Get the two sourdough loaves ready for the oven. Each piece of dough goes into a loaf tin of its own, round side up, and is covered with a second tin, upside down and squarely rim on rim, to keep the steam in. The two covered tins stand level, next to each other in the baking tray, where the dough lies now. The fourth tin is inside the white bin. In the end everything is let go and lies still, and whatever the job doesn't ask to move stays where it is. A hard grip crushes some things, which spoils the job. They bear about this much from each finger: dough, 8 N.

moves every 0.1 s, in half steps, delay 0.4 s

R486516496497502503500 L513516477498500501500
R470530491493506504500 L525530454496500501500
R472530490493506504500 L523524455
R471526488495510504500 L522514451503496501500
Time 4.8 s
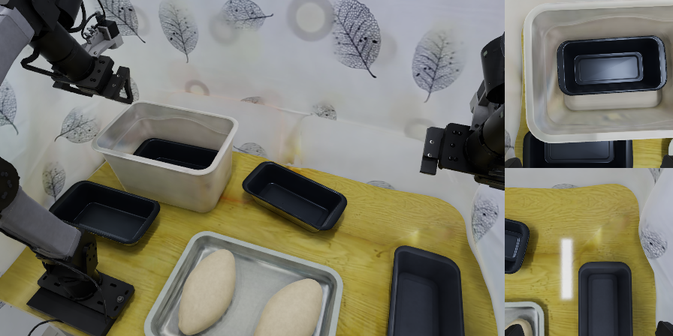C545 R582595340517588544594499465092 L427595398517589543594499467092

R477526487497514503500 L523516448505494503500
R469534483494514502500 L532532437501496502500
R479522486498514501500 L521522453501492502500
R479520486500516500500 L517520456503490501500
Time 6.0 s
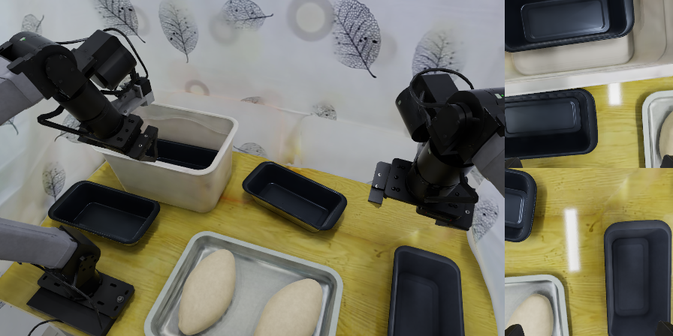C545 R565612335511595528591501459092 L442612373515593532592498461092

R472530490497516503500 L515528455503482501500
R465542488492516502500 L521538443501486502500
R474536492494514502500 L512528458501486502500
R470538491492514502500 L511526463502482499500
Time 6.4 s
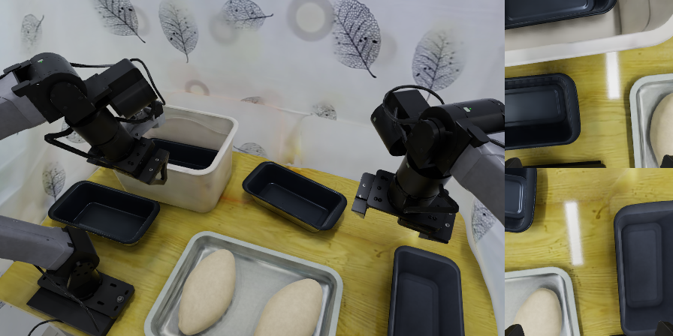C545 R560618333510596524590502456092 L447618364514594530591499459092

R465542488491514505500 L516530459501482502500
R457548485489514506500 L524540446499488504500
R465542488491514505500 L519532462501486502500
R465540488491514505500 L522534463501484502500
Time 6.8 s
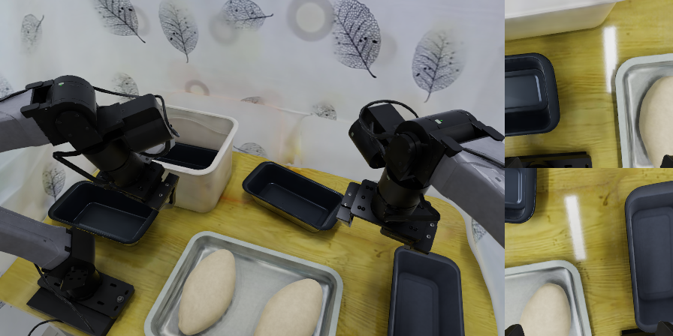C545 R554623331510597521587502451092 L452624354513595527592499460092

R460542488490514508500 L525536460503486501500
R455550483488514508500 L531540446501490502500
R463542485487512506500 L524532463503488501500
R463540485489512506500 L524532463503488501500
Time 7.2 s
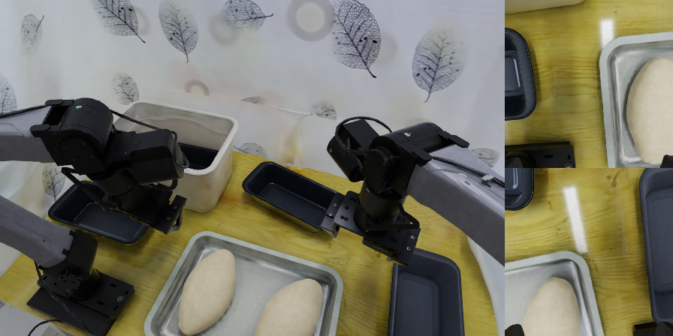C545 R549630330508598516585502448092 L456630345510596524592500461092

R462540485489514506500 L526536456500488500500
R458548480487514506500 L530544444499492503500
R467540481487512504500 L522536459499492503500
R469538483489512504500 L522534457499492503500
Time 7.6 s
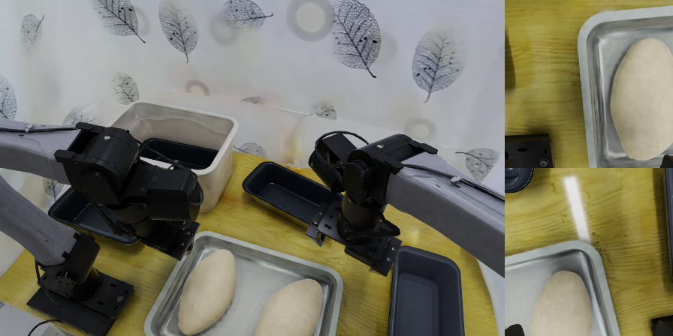C545 R543635329506599512583502445092 L461635337509597523592500461092

R470534485489510506500 L520532458496492501500
R471536482489510504500 L519534454497494503500
R475532483489508504500 L515530462497494503500
R480526483490508501500 L511522469499494503500
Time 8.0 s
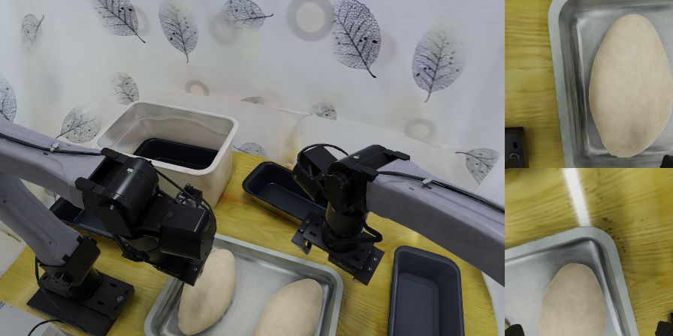C545 R536642327503600508580502441092 L467641328509597522593500463092

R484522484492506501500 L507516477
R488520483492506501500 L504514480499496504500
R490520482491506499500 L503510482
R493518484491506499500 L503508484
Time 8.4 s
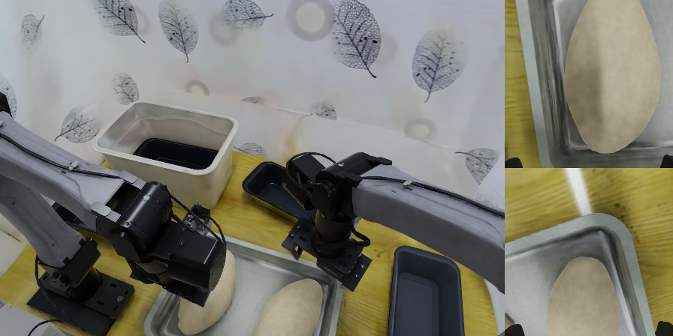C545 R532646326500600505579503438092 L471646321508598520593500463092

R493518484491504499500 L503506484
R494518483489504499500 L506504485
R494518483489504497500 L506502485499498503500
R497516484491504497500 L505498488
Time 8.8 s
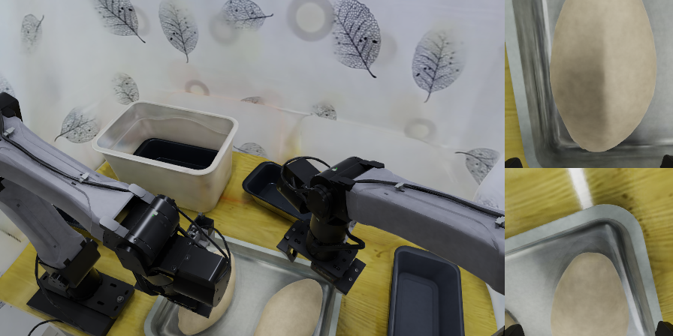C545 R530647326499600504578504437092 L472649318507598519593500464092

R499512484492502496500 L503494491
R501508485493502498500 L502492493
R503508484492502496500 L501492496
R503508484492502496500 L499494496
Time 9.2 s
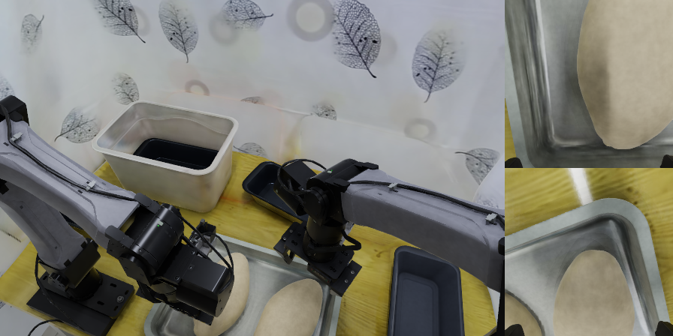C545 R529649326498600503577503436092 L473651316506598518594501465092

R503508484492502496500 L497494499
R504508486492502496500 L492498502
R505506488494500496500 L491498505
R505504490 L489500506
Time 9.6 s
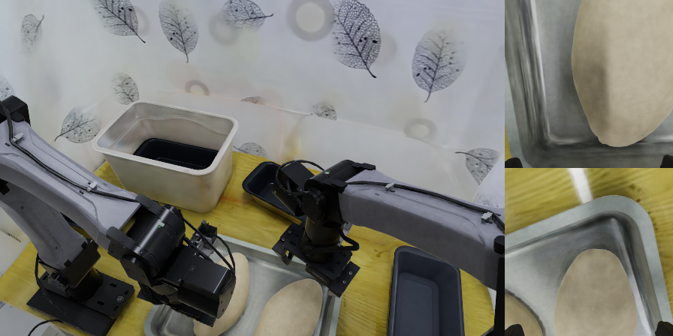C545 R528649326498600503577504436092 L474650315507598517594499465092

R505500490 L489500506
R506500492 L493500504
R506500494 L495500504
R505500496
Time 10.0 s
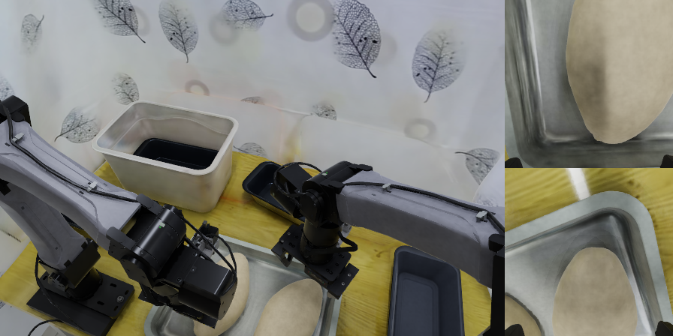C545 R528650325498600501576502435092 L474650315507598517594499465092

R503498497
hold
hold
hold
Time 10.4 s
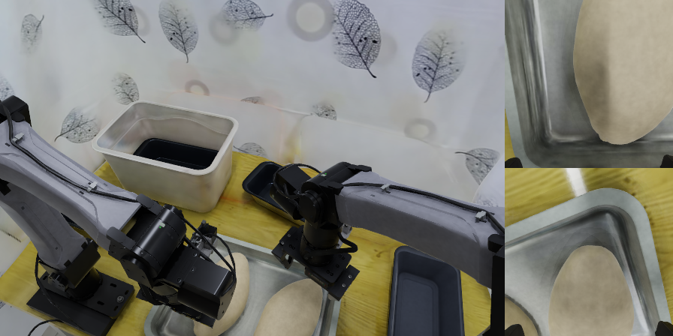C545 R528650324499600500576501435092 L473650315506598518594501465092

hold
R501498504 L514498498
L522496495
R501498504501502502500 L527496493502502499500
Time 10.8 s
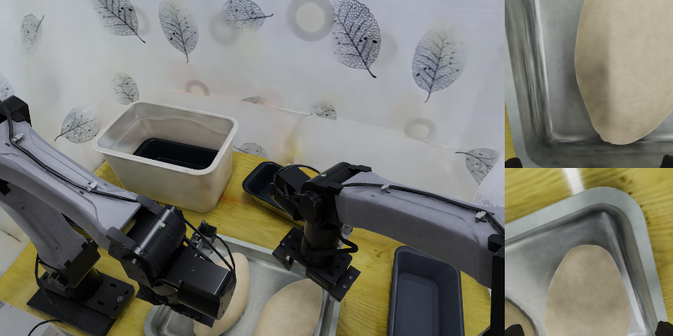C545 R529650323500600499576500435092 L473650316505598518594501465092

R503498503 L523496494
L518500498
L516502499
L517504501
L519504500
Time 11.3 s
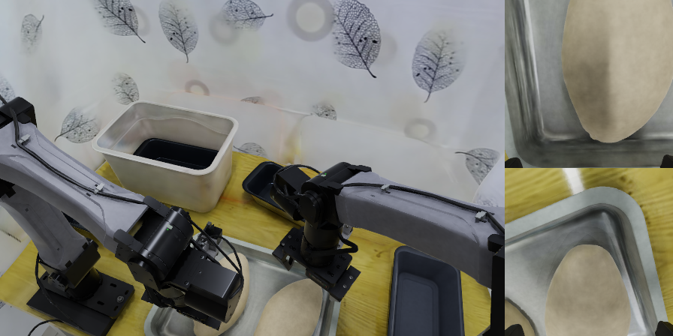C545 R529650323500600499576500435092 L476649314506598518594501465092

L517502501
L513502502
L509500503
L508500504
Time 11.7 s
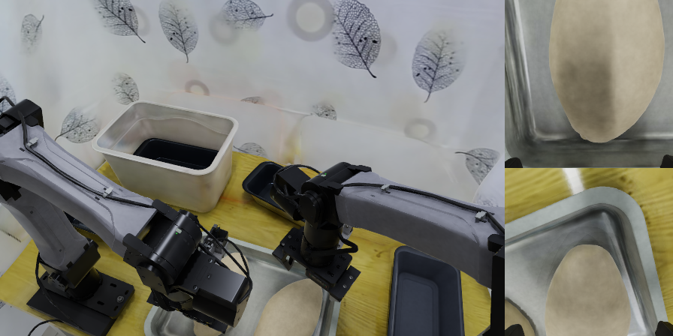C545 R529650323500600499576500435092 L479650313505598518594502465092

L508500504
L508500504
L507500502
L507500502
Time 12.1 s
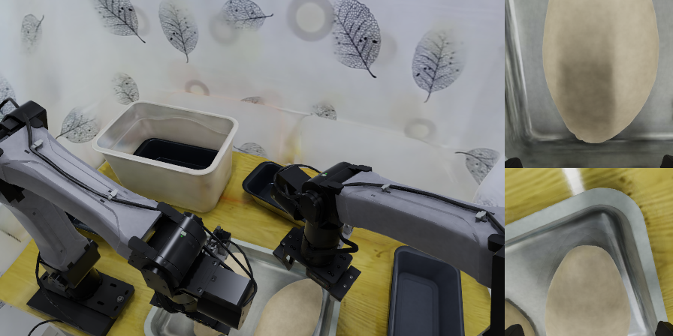C545 R529650323499600499576500435092 L479650313505598518594502465092

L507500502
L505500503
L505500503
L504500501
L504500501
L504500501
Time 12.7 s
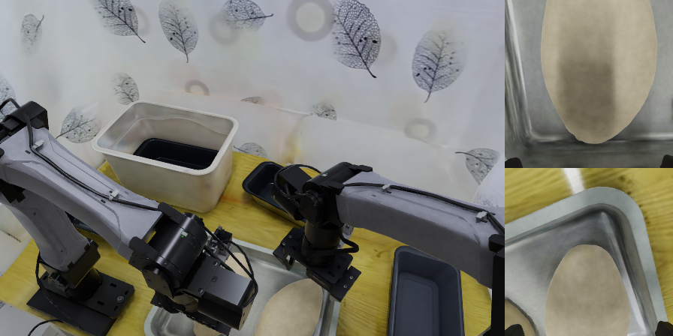C545 R529650323499600499576500435092 L479650313505598519593502464092

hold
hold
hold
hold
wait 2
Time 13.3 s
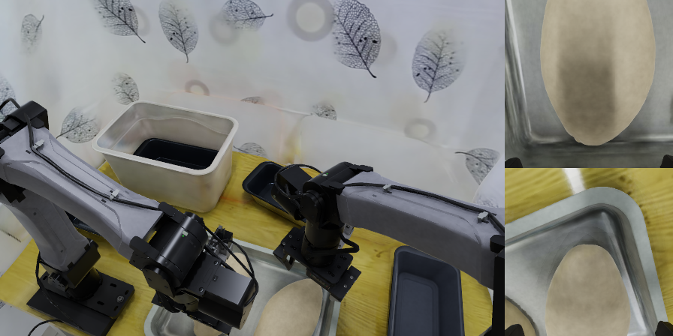C545 R529650323499600499576500435092 L480650313505598519593502464092

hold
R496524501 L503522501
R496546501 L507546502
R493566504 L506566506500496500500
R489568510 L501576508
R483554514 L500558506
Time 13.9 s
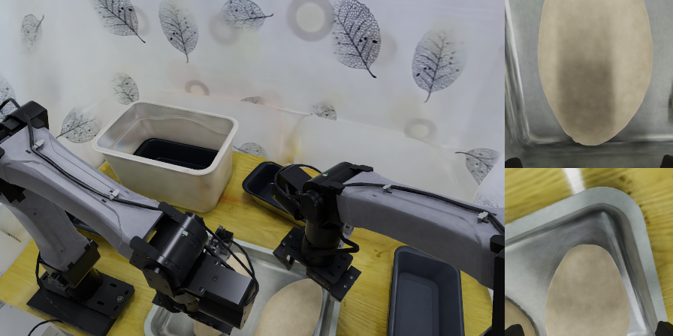C545 R529651323499600499576500435092 L481650313506598519593501464092

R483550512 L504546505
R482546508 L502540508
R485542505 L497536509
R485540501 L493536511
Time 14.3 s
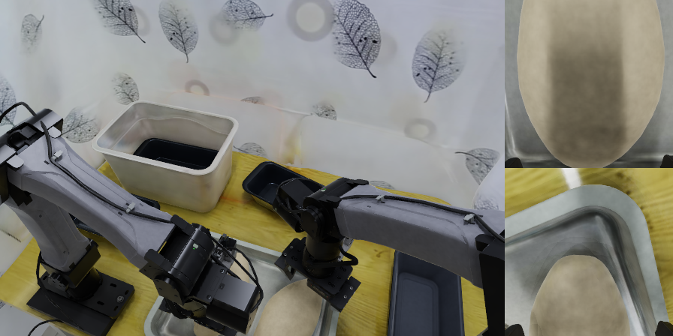C545 R530659322499600499576500435092 L482659314506598519594501465092

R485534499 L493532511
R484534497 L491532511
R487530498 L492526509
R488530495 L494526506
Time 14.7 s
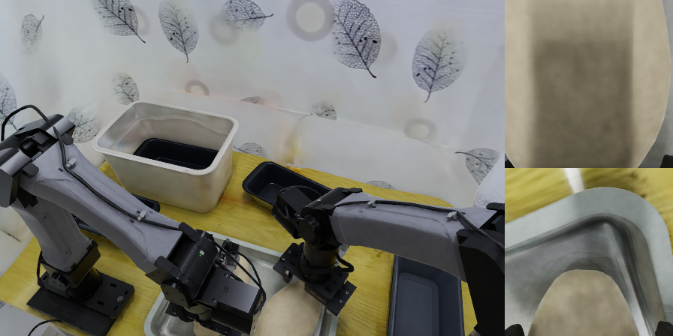C545 R529663323498600500576501435092 L484663314507598518594499466092

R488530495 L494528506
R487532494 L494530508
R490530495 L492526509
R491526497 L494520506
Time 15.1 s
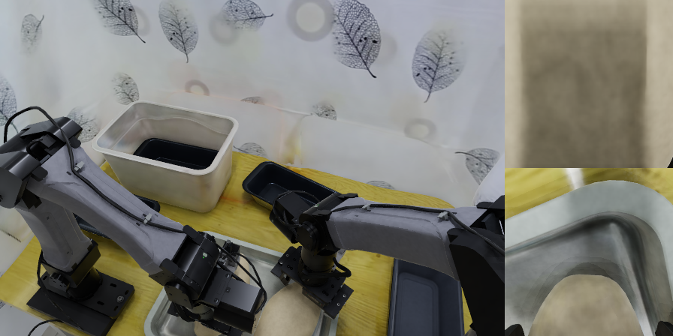C545 R528665323498600501576502436092 L483665316507598519594500466092

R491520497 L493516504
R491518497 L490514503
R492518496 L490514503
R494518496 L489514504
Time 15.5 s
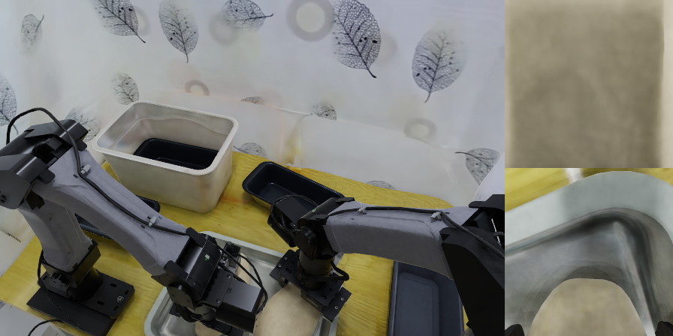C545 R528667322498600501576502436092 L484667316507598519594500466092

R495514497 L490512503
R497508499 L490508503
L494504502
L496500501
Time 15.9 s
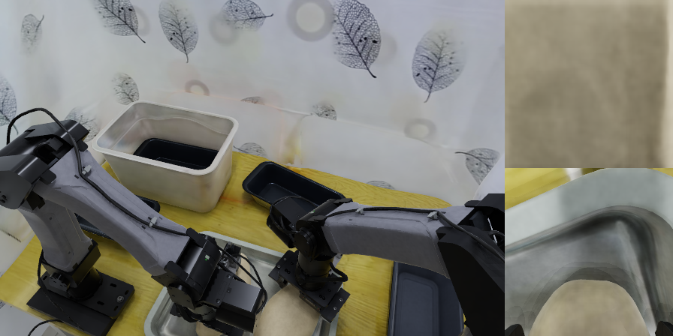C545 R527669322499600500576501435092 L484668316507598518594499466092

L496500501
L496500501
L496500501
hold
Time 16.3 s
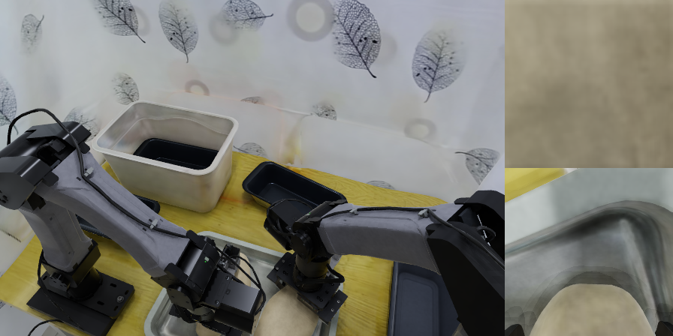C545 R526669322499600500576501435092 L483669317507598519594500466092

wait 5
R500500500499500498495 L496500501501498502495
R500500500499500498495 L496500501501498502495
R500498500499500498495 L496500501501498502495
R500498500500500500495 L496500501501498502495
R500498500500500500495 L496500501501498502495
R500498500500500500495 L496500501501500502495
R500498500500500500495 L496500501501500502495
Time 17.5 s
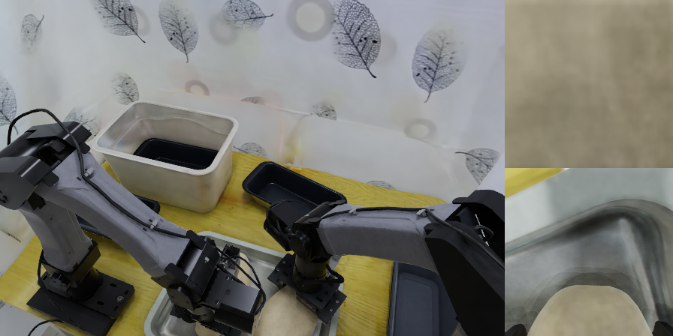C545 R527670322499600499576500435087 L483669317507598519594500466087

R500498500500500500495 L498500501499500503495
R501498502500500500509 L498500501499500503509
hold
hold
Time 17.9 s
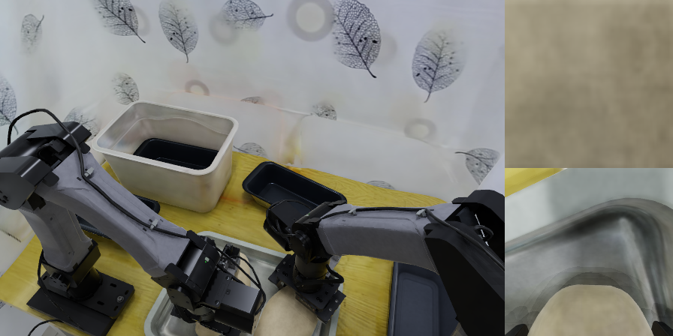C545 R526670322499600499576500435085 L483669317507598519594500466085

R500486500 L498484501
R500476500 L497470499
R501456502 L499438498
R499438503 L508408493
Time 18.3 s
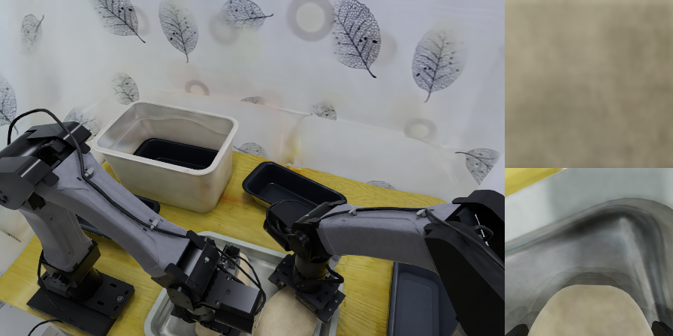C545 R526670322499600499576500435085 L483669317507598519594500466085

R502422508 L525394507495516491500
R511412507505498503500 L533392523494530489500
R540414508503492503500 L534408539495544491500
R566422508503484503500 L536424545496554493500
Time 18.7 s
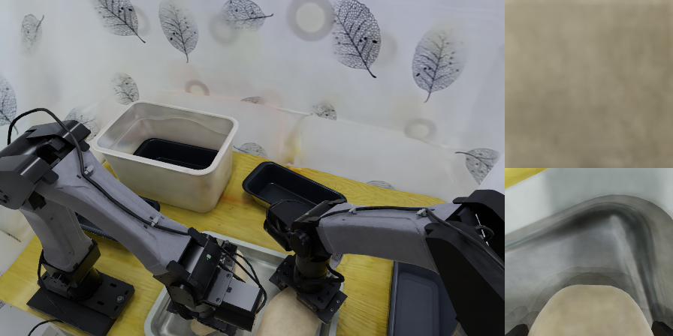C545 R527668321501600497576497435085 L481665318500598521594507467085

R561444507503484501500 L532444527495546491500
R566454504503480501500 L538446526494548489500
R571464504501476502500 L547444529493552485500
R564468504503480501500 L550446526493544484500
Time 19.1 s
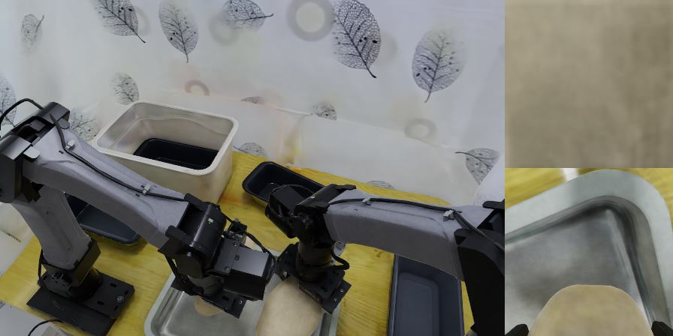C545 R531658322500600498576499435085 L484655325502598519589507455085

R574472501503478501500 L555448533494546483500
R577476496501474502500 L556452536494552483500
R570480494501476502500 L554456531494546483500
R576482494501476502500 L559462538494548483500
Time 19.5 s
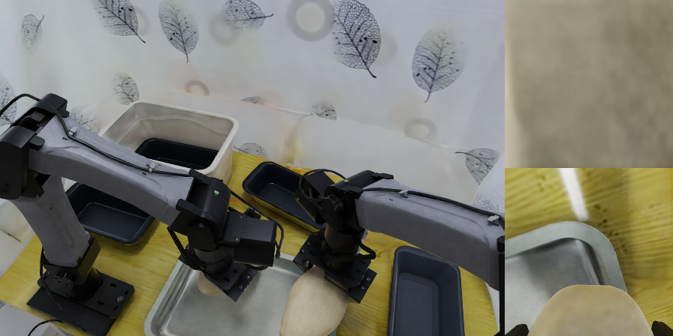C545 R541654325499600498579499438085 L487652332502599517579509440085

R578482494501474502500 L563466538493552484500
R565484492503476501500 L561470533493546485500
R569482492503474501500 L563474538495548485500
R573482491503472501500 L564474540495552485500
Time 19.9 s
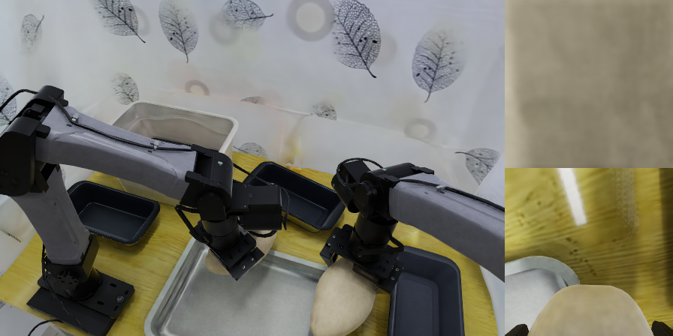C545 R551652326499600498582500443085 L490649339504599514569507428085

R565484492502476499500 L559474533494546483500
R572484494503476501500 L562472541496550482500
R575484497504472501500 L565470544496554482500
R561484499504476501500 L562470535496546482500
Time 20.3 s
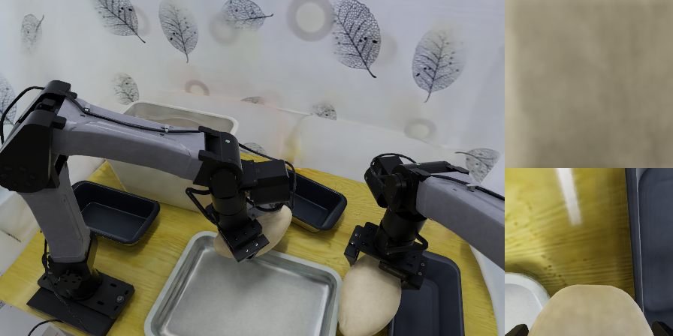C545 R563650327498600497586500449085 L494648348505599509552505415085

R561484501506476500500 L564470540498550480500
R561486505506474498500 L561470545496554482500
R566486508506476498500 L567466558496560480500
R564488511506478498500 L570466566496564480500
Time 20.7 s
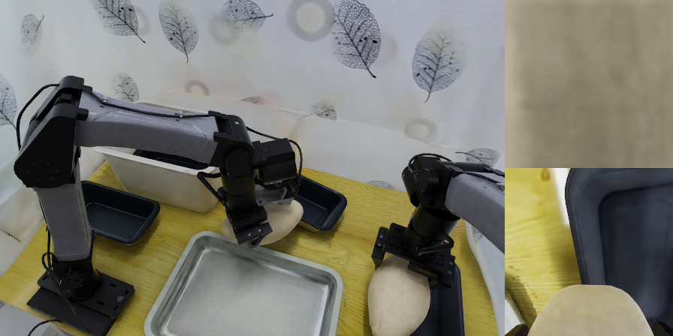C545 R576650326497600496588501453085 L499648357507600506536503407085

R542488512506480498500 L565468565496566480500
R525488511508484498500 L563470559496568482500
R513486515508488498500 L561474558496568482500
R511486515508492498500 L557478557496568482500
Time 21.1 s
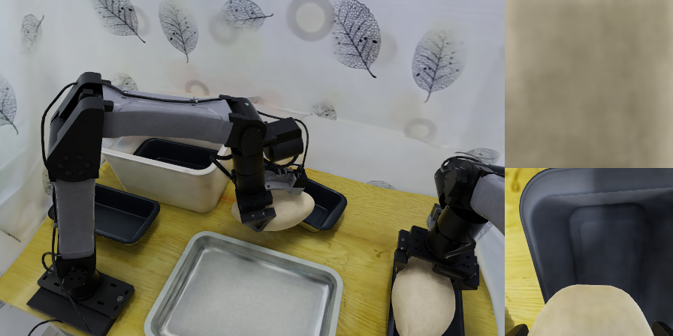C545 R584650325497600496592501460085 L504646367508600501515500401085

R511486515508494498500 L551482555496568480500
R511486515508496498500 L547482548496564482500
R510488511508498498500 L542482533496552482500
R506494506 L539482523496546482500
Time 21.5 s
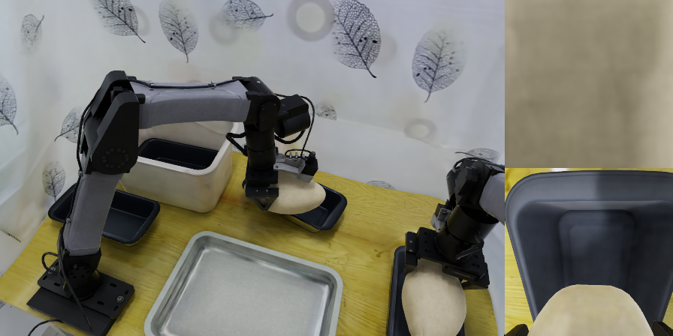C545 R586651325497600496594502465085 L510646379509600497488498401085

R504496505 L536482514494540483500
R502496506 L536482514496536482500
R502496506 L533484512496530482500
R501496504 L530484507497526484500
